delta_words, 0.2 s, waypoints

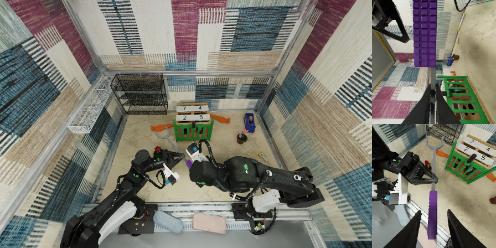R 28 568 239, -42 72 55, 79 -1 61, 49. L -34 630 318, 96 2 29, -2 100 -2, 7. Camera 897, -2 77 64, 100 2 0

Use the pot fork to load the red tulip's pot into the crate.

R right 0 tipaway 0 close 1 L left 1 up 4 tipaway 0 close 7
